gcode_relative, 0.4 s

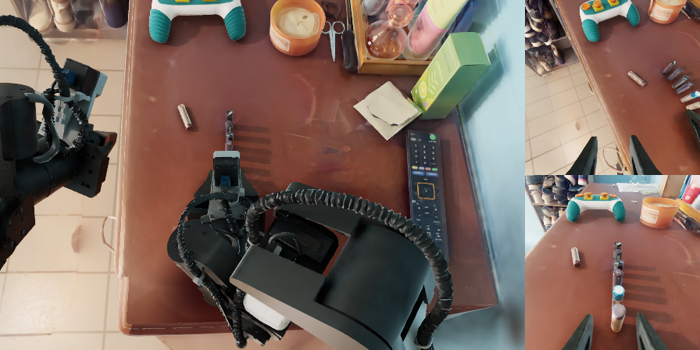R 304 -16 30, 95 -1 -31, -1 -100 3, 39. L 326 148 123, 68 -32 -66, -42 -91 1, 30. Camera 10 -6 732, 39 -8 -92, -4 -100 7

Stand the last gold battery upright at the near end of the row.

T1 G91 G1 X-0.5 Y-0.6 Z0.3 A0.0 B0.0 C0.0 S39.8
T2 G91 G1 X0.0 Y0.0 Z0.0 A0.0 B0.0 C0.0 S30.0
